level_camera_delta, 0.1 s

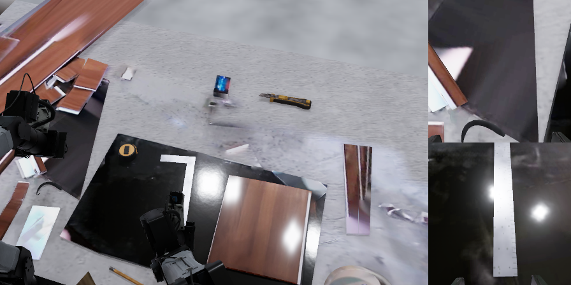R -95 985 496, 5 66 75, 100 2 -8, 49. L -445 897 677, 0 89 46, 100 1 -4, 82. Camera 1035, 0 79 61, 100 0 0

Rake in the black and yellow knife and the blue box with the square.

R506512516500499497499 L500500500500500500501
